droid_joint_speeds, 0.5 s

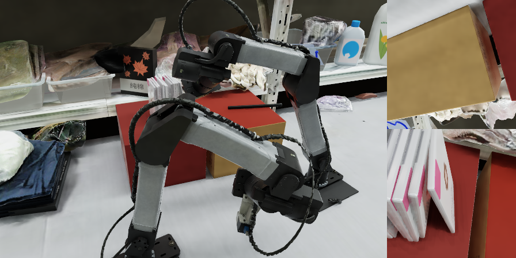R joints 71 113 128 -88 51 59, 255 22 308, 79 -9 -60, -1 -99 13, 13. L joints -124 100 73 -82 -60 84, -25 14 169, 81 -34 -48, 50 83 25, 44. Camera -494 426 687, 75 -41 -52, -48 -88 0

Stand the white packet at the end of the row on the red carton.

done
